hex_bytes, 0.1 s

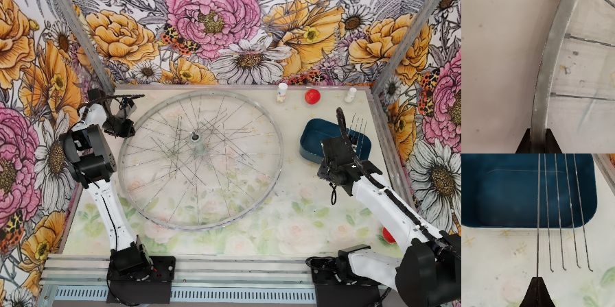R 329 801 405, 27 83 49, 89 -2 -45, 1. L -395 909 629, 22 92 32, 94 -12 -32, 12. Camera 928, 0 86 51, 100 1 0

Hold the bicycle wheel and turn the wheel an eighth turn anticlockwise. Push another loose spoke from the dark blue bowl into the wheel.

7B57A87C881C7FA7B3FFF800800800800800800EAC
